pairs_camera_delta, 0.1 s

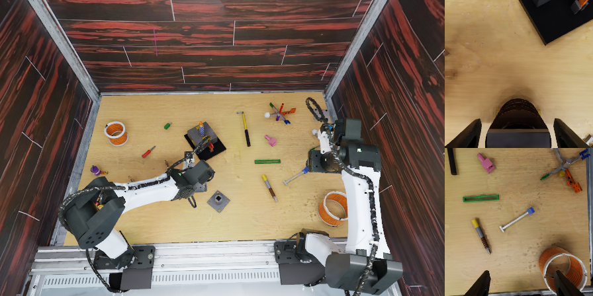R 309 51 797, -1 14 99, 100 4 0, 62. L -118 127 952, -4 1 100, 100 -5 4, 76. Camera 936, 1 -50 -86

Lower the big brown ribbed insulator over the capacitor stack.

R: rotation rx=-0.1 ry=+0.0 rz=+0.0 grip=+1 | L: position x=+0 y=+0 z=+4 rotation rx=+0.2 ry=+0.0 rz=+0.1 grip=+1
